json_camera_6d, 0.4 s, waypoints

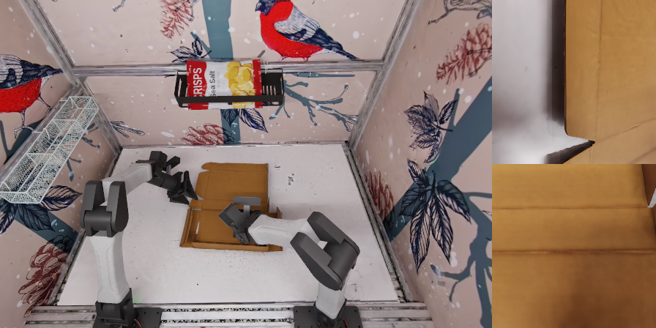R 4 255 929, 5 2 100, 100 4 -5, 41. L -223 148 1003, 66 37 66, 75 -41 -52, 54. Camera 887, -2 -65 -76
{"right": {"position": [0.004, 0.255, 0.929], "rotation": [0.039, -0.999, 0.021, 0.998, 0.038, -0.051], "gripper": 0.041}, "left": {"position": [-0.223, 0.148, 1.003], "rotation": [-0.078, -0.833, 0.548, 0.749, -0.412, -0.519], "gripper": 0.054}}

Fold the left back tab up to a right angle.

{"right": {"position": [0.010, 0.263, 0.931], "rotation": [0.028, -0.998, 0.054, 0.998, 0.025, -0.064], "gripper": 0.042}, "left": {"position": [-0.209, 0.147, 1.003], "rotation": [-0.076, -0.833, 0.548, 0.750, -0.409, -0.519], "gripper": 0.054}}
